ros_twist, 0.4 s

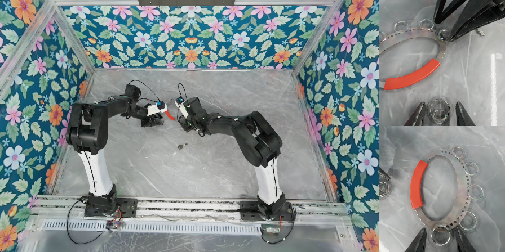R 406 32 28, 53 44 -73, 64 -77 0, 34. L 395 143 23, 10 -69 -72, -98 -17 3, 36. Camera -117 -24 879, 49 3 -87, 2 -100 -2

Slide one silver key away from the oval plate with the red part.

right_twist: {linear: {x: 0.004, y: 0.002, z: 0.019}, angular: {x: 0.00, y: 0.00, z: 0.00}}
right_gripper: {position: 0.033}
left_twist: {linear: {x: 0.006, y: -0.002, z: 0.028}, angular: {x: 0.00, y: 0.00, z: 0.00}}
left_gripper: {position: 0.037}
